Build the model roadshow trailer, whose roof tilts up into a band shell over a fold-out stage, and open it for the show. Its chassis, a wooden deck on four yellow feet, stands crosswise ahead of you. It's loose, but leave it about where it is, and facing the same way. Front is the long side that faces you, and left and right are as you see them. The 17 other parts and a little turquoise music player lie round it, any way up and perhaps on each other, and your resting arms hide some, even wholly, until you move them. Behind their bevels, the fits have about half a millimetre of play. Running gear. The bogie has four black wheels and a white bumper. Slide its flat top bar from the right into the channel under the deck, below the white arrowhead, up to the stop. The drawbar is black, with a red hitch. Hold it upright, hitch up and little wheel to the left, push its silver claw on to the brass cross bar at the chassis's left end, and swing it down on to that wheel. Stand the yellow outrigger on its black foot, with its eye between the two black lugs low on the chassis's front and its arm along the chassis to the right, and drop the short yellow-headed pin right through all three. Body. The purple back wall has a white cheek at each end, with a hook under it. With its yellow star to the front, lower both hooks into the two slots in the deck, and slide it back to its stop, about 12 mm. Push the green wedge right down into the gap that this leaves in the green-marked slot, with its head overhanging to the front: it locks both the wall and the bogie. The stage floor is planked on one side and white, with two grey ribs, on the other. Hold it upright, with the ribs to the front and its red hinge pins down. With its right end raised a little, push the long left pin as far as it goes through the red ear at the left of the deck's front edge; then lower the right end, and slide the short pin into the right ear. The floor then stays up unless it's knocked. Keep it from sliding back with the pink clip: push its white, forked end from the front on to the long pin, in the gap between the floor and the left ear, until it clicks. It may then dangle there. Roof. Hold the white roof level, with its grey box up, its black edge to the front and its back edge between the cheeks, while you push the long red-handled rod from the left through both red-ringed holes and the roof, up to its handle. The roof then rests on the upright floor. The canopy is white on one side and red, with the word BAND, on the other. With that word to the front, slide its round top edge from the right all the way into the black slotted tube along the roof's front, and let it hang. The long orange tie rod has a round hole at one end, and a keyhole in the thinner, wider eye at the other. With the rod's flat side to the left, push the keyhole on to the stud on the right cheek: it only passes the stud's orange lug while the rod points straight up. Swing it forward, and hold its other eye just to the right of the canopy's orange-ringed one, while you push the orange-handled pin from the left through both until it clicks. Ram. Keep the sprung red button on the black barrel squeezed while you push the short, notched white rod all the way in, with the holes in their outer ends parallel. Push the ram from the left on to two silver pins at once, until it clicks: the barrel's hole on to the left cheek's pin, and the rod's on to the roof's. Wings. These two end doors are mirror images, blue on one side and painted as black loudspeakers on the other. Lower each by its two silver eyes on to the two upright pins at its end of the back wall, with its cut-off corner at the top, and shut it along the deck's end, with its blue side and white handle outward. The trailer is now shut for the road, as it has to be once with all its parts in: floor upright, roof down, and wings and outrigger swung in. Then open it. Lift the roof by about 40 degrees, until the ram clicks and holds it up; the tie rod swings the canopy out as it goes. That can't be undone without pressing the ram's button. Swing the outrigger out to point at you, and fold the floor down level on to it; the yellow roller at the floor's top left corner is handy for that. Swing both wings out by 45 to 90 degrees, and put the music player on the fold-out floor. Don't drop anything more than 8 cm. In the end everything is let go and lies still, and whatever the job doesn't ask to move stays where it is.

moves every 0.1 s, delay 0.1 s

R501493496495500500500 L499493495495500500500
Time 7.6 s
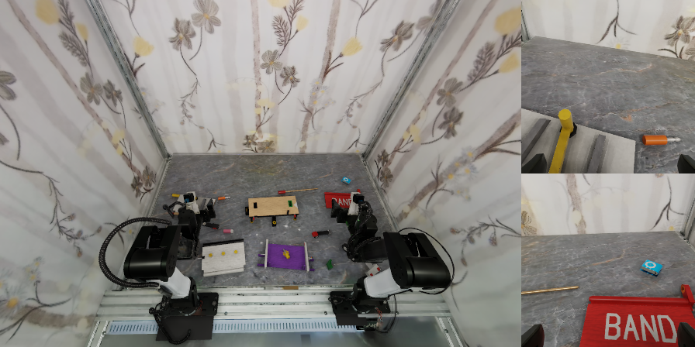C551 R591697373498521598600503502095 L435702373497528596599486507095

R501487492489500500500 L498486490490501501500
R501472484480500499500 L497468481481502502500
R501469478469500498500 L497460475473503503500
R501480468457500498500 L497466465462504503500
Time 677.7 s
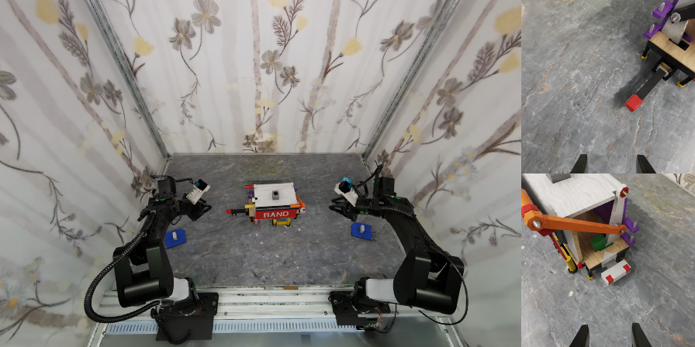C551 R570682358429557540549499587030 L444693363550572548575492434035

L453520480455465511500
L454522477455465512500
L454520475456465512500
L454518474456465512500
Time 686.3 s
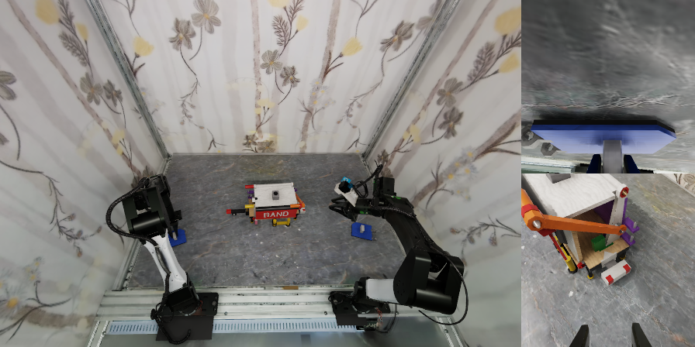C551 R570682358429557540549499587030 L410719339515587452593504537016

hold
hold
hold
hold
L500500501500500500485
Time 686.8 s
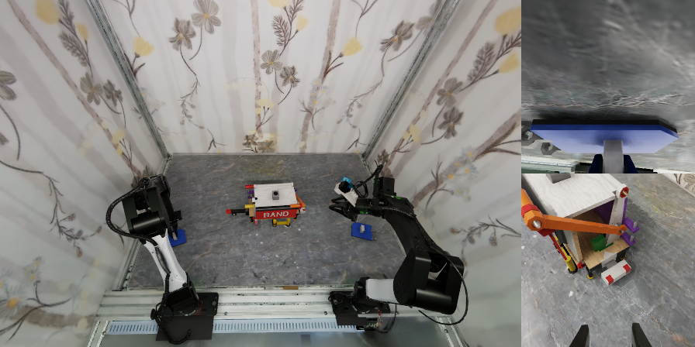C551 R570682358429557540549499587030 L410719339515586452593504537015

L500500501500500500485
L500500501501500501489
L500500502501500501489
L500500502501500500489
L500495501
L500491501
L500480501
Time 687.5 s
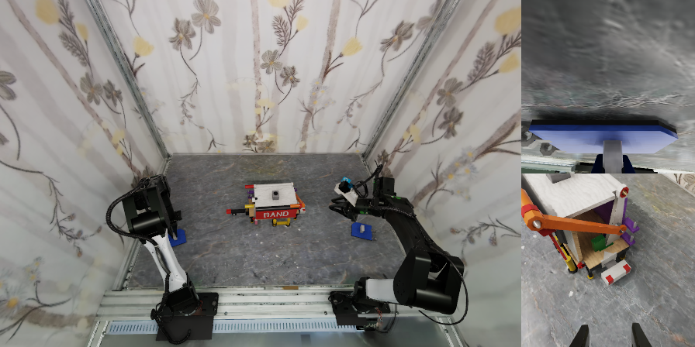C551 R570682358429557540549499587030 L410719339516586451593504537012

L500471502
L500474502
L501480500
L502485499
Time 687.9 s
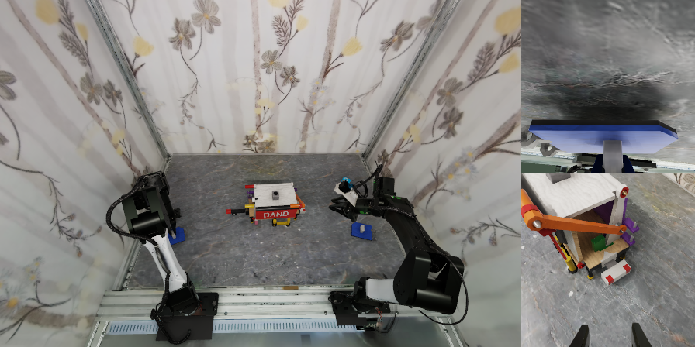C551 R570682358429557540549499587030 L409715339516585450593504537012

L501487500
L500488502503500501490
L500488502504500502490
L500488503504500502490
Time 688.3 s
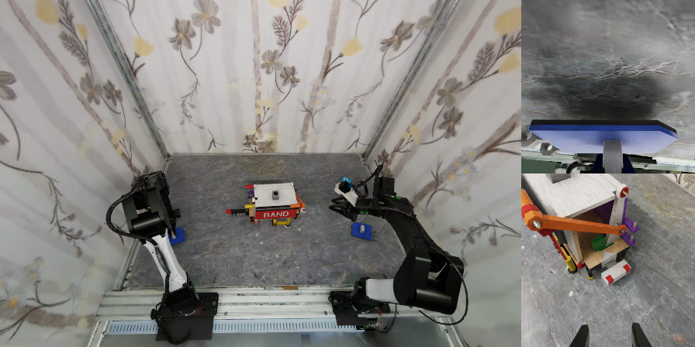C551 R570682358429557540549499587030 L410714339516584449593504537012

L500488503504500502490
L500489503504500502490
L510482509512509495490
L520476515521518489490
L529472521529526483490
L536473525534531479490
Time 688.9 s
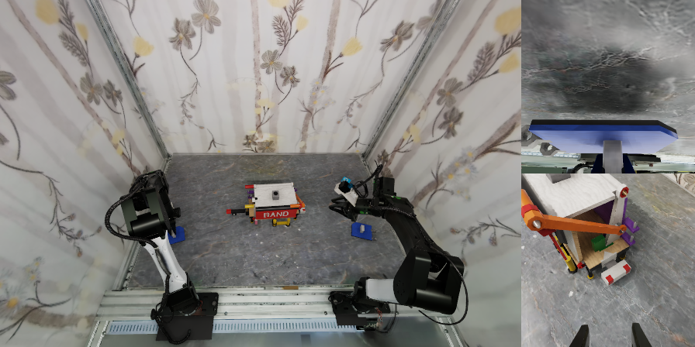C551 R570682358429557540549499587030 L411711340516587454595498530012

L540478528535533477490
L541482530536534475490
L542482531537535475490
L544481533538536474490
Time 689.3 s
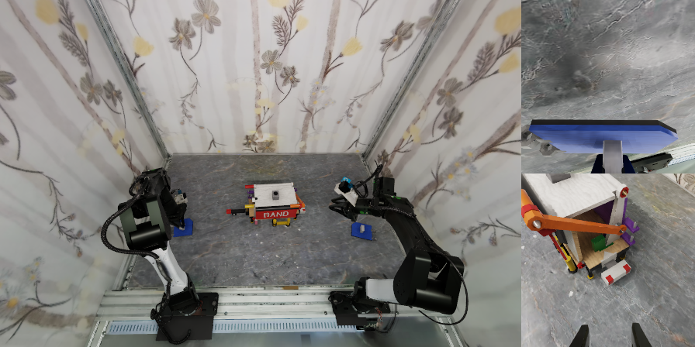C551 R570682358429557540549499587030 L422705345527593476595471492012

L546479533540536474490
L548478533541536473490
L550477533541536473490
L552476533542536473490
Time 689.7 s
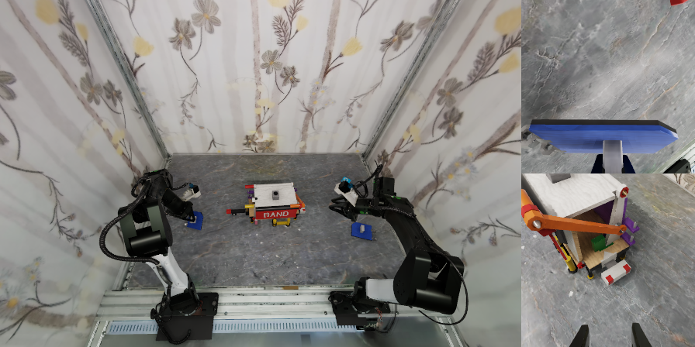C551 R570682358429557540549499587030 L433702352544590492577458453012

L555475533542536472490
L557474531542536472490
L559475531542536471490
L562477530542535470490
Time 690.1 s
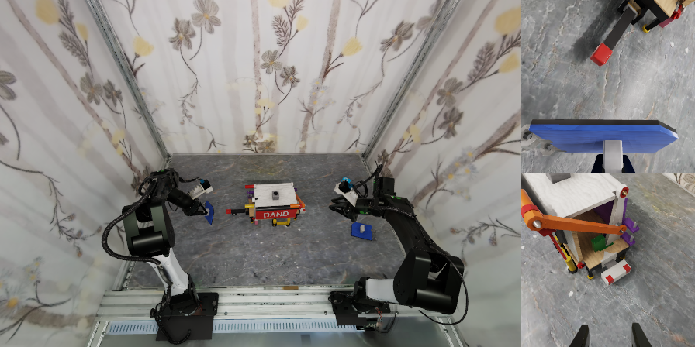C551 R570682358429557540549499587030 L445698358560580500550462422012

L569482530541535470490
L575482531541534470490
L573484528535526475490
L567486524529518479490
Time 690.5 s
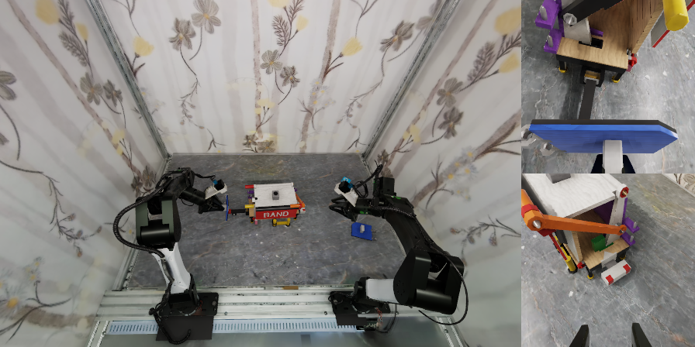C551 R570682358429557540549499587030 L467699364578562496508483402012

L548485519521509484490
L534486514514504487490
L521486511509501490490
L514486508507501491490
